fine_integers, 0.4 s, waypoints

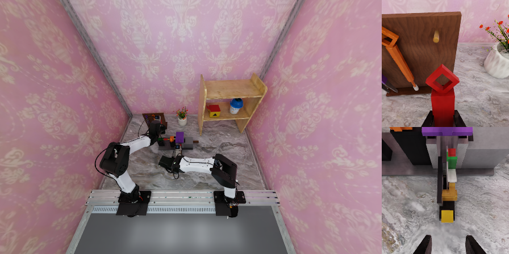R 226 31 100, 64 1 -77, 1 -100 0, 37. L 490 195 144, 86 3 -50, 3 -100 0, 19. Camera -111 -54 898, 62 0 -79, 0 -100 0
22638,3086,10004,-29455,-196,-10671,3718,48980,19536,14394,-27107,-474,-15567,1948

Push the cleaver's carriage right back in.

22637,3086,10004,-29455,-196,-10671,3778,50332,19953,16811,-26347,-945,-16719,614
